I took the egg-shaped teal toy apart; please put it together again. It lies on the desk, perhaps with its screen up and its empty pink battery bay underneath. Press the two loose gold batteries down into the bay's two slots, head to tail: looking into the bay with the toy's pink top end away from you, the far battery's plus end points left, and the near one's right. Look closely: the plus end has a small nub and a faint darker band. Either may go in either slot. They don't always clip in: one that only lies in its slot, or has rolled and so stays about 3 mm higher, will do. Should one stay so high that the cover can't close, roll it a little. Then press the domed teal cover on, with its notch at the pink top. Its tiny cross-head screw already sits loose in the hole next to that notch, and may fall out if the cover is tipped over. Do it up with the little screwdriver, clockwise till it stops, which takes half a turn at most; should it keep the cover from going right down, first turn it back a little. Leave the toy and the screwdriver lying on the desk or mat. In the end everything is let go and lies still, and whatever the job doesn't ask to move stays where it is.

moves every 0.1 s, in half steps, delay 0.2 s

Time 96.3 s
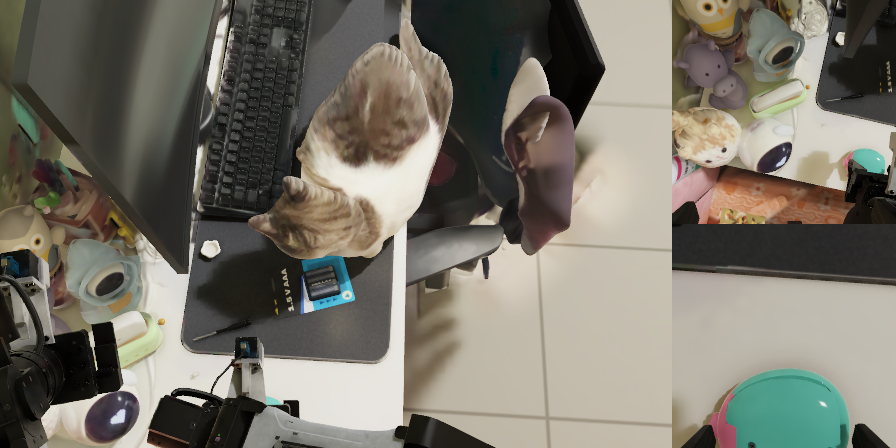C564 R478765309500592539600499501076 L433701312492587548598498519095

R502484501
R501490503504500498469
R499492502503502499469
R498494503504502500460
R497498505504502500470
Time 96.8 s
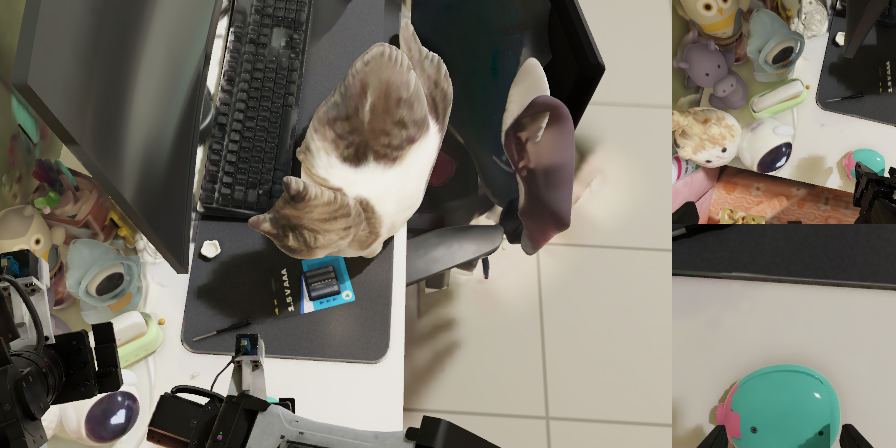C564 R479763309500592540600500501054 L433701312492587548598498519095

R497504505504502500482
R499510506
R499514506
R499520506
R502524504
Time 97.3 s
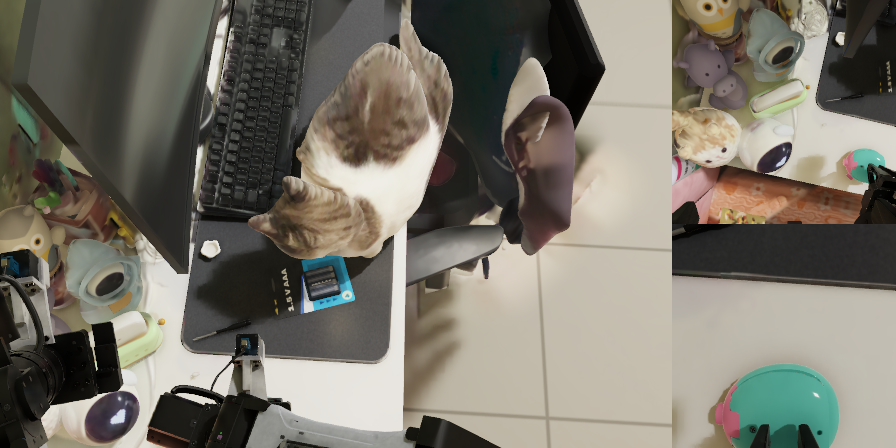C564 R479763309500592540600500501017 L433701312492587548598498519095

R508530502502502497500
R508526502
R505522503
R505520503
R505520503
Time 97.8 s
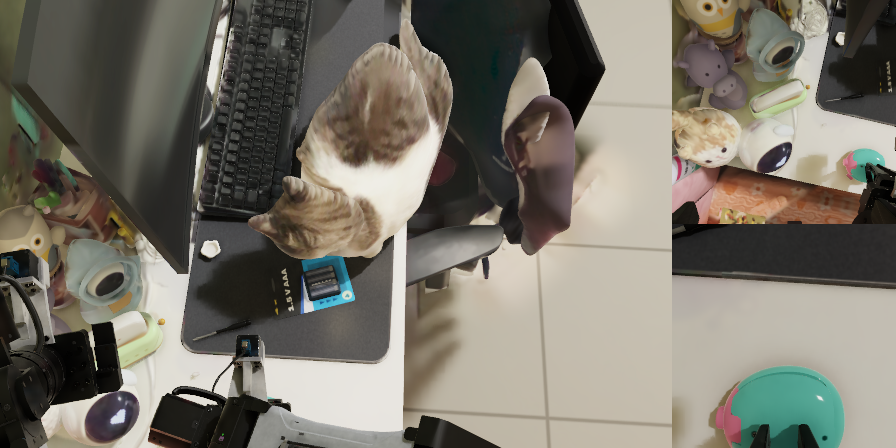C564 R479764309499592540600501501017 L433701312492587548598498519095

R505520503
R506520501
R506518501501502494500
R506516501501502494500
R505514503
R503508502
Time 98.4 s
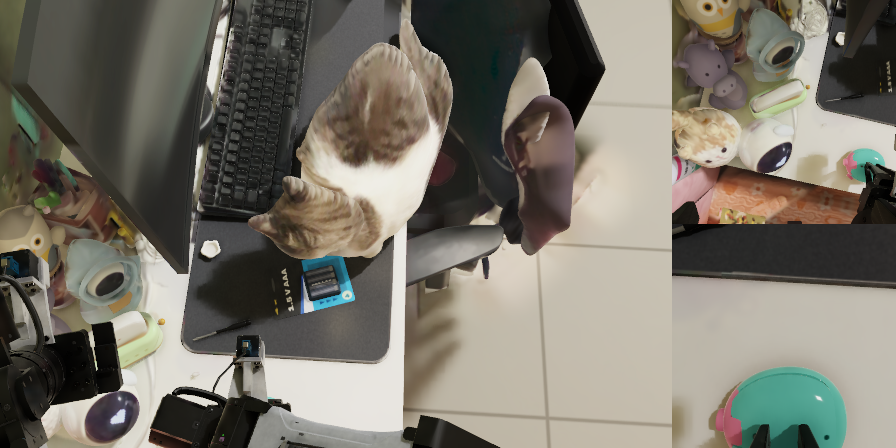C564 R479765309499592540600500501017 L433701312492587548598498519095

R503506499
R503506499
R503506499
R501506498
R501506498
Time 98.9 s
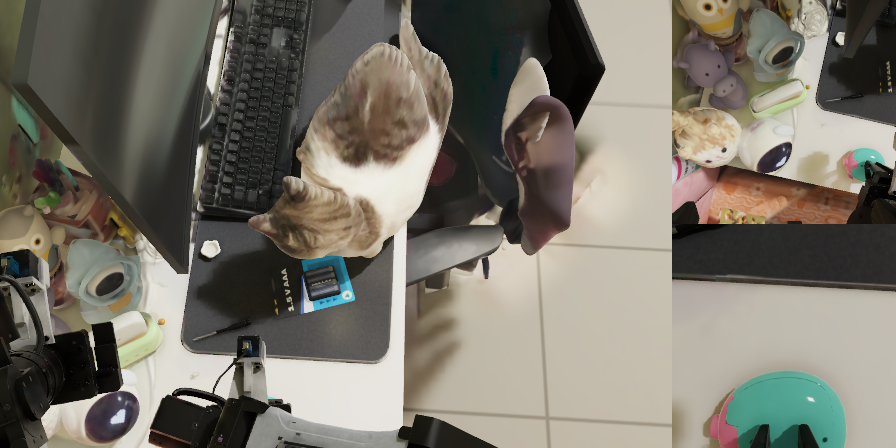C564 R479765310500591541600500500017 L433701312492587548598498519095

R502504497
R502504497
R502504497
R502504497
R502504497
R501496498
R498488499499498502500
R498478499
R498468499
R499446502499496502500
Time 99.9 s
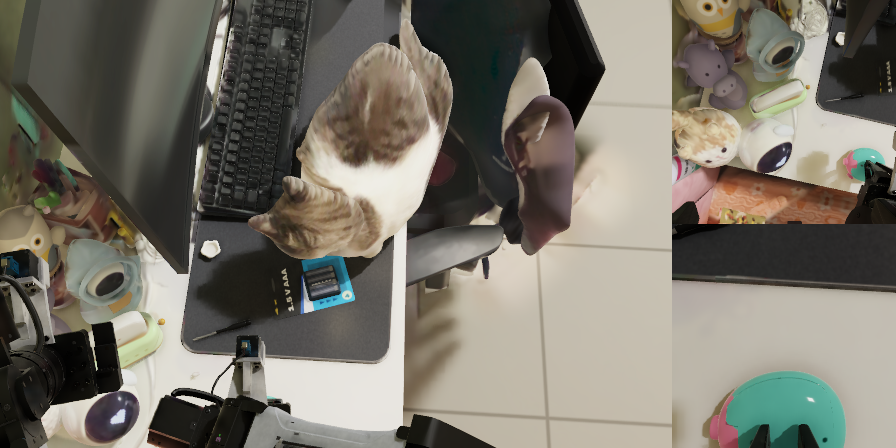C564 R479765310501591542600499500017 L433701312492587548598498519095

R495426504501492503500
R486430517503476506500
R481444526505460507500
R481454533505448507500
R477456537507442511500
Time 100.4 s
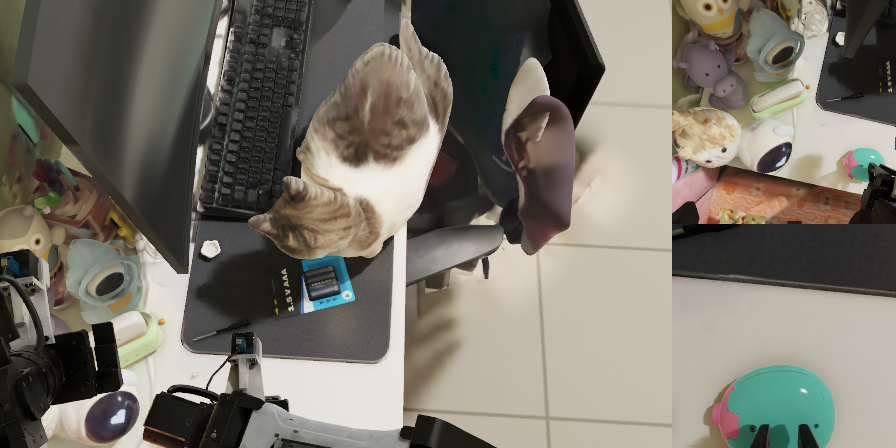C564 R479762310503592540600495506017 L433701312492587548598498519095

R468452540507438516500
R462450538508436518500
R458450538510436519500
R457450540510436519500
R455448539512434520505
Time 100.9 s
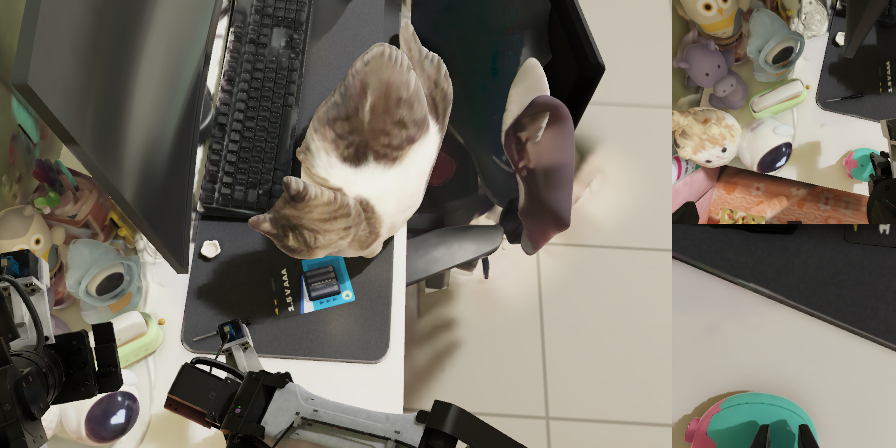C564 R480765316495593536593491536017 L433701312492587548598498519095

R455448539512434520505
R458446538512434520500
R456444537512434520500
R456446537512434520500
R456450537512432519500
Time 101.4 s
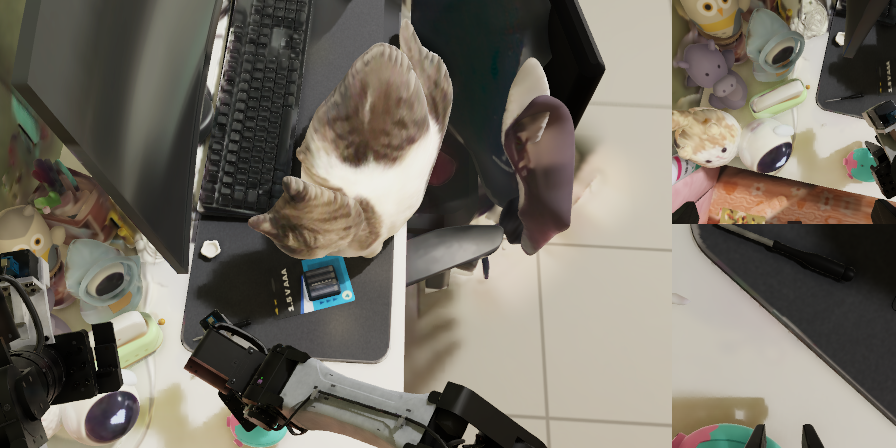C564 R478767323482594529575494566021 L433701312492587548598498519095

R456454537512432519500
R453456538512432519500
R450460540512432519505
R450460540512432519505
R453460538512432519500
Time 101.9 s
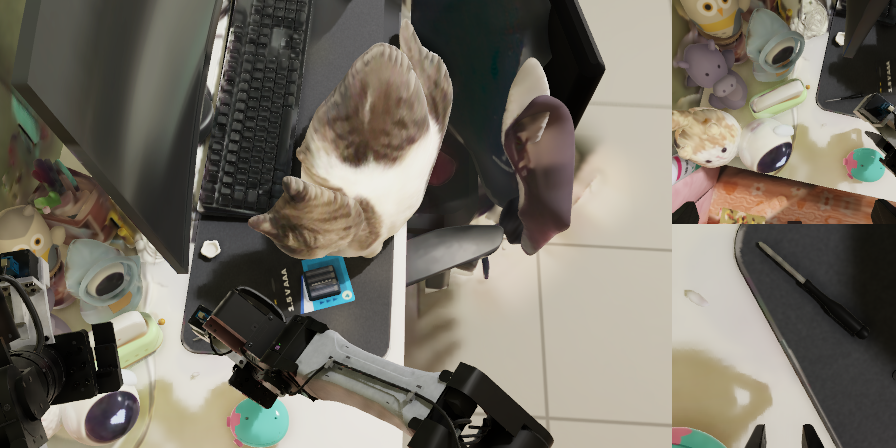C564 R476767329472594520548496587022 L433701312492587548598498519095

R456460537511432518500
R461460533510432515500
R462462531510432515500
R467464525508436514500
R470464520508442514500
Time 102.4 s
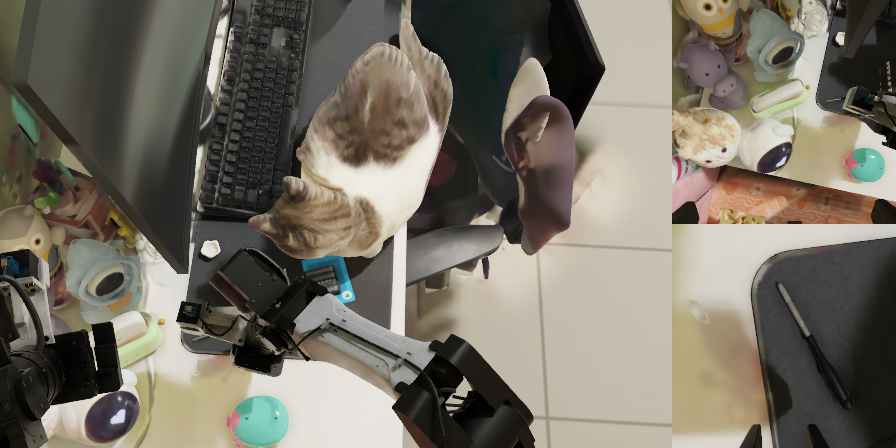C564 R471769337464593508511496599026 L433701312492587548598498519095

R475464516507448513500
R477462508507462513500
R479462509507466513500
R478462511507466513500
R476462518506464515500
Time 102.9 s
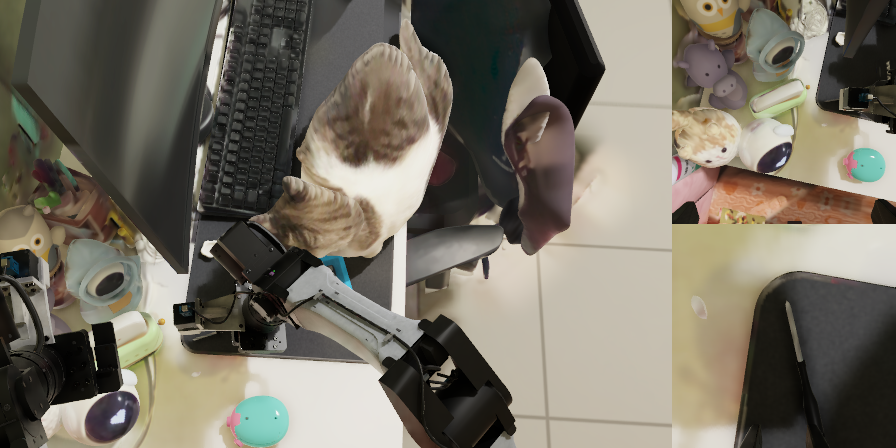C564 R469770340463593499487496599026 L433701312492587548598498519095

R478464519506466515500
R484464512504476514500
R486462504503482511500
R485460498505488512500
R480458503504492514500
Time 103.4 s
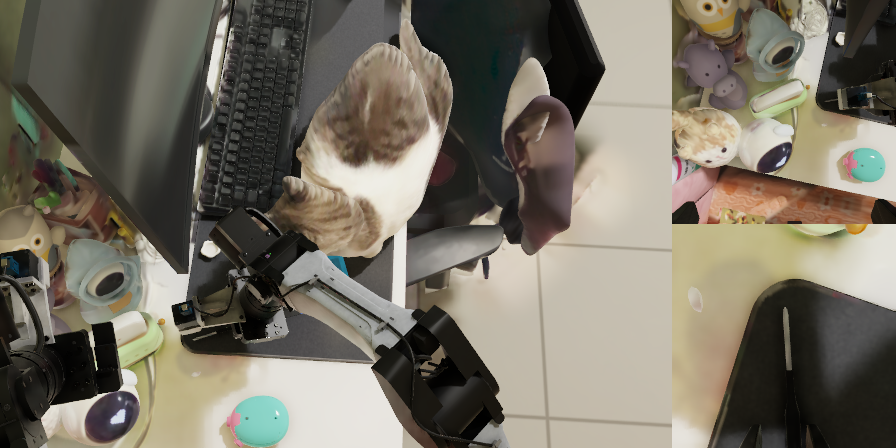C564 R468770343463593494473495596026 L433701312492587548598498519095

R480460503504494514500
R482460504504494514500
R482462504505494512500
R485466506506496510500
R491472504505498507500
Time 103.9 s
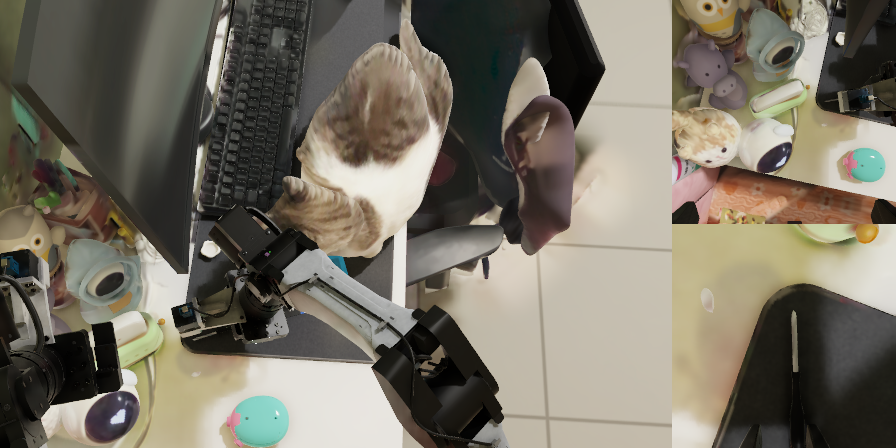C564 R467769342462592492470496595026 L433701312492587548598498519095

R495476504503500506500
R498480503
R498480503
R501486503
R501494503
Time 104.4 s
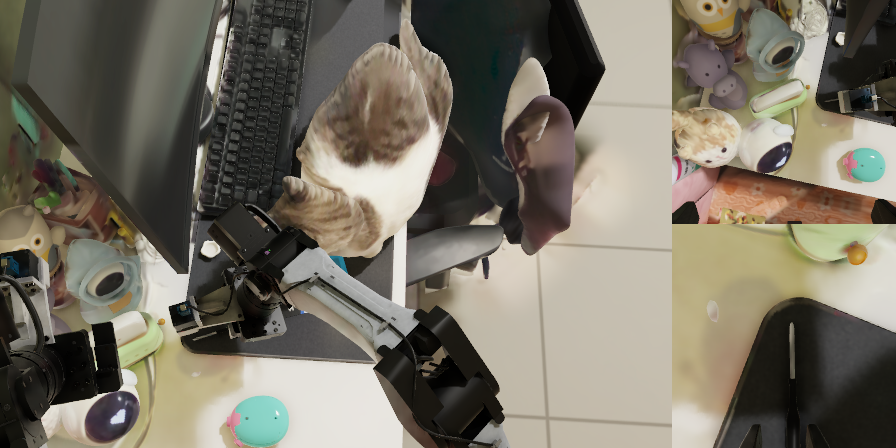C564 R466767342459591492468494595026 L433701312492587548598498519095

hold
R502506501
R502506501
R502508501
R503506499
R503506499
R501506498
R501506498
R501506498
R495516497
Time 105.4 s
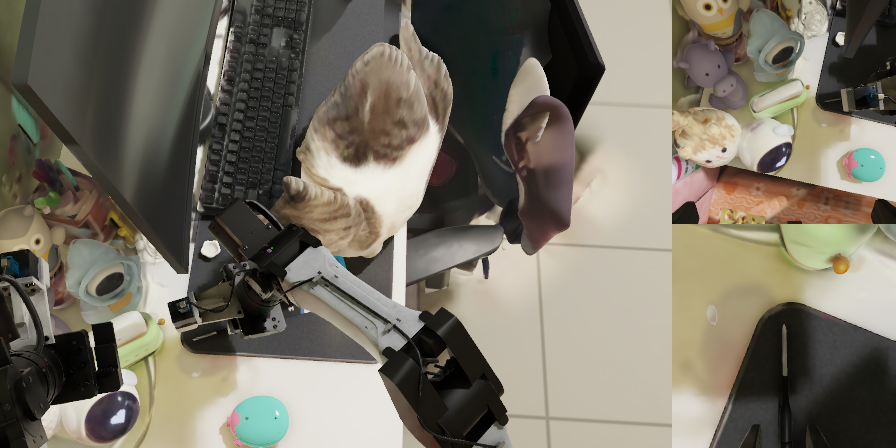C564 R465765343458590493469492595026 L433701312492587548598498519095

R488526498
R483534497
R483540497
R486546497
R488546493497500494500
R486546492497500494492
R486544492497500494492
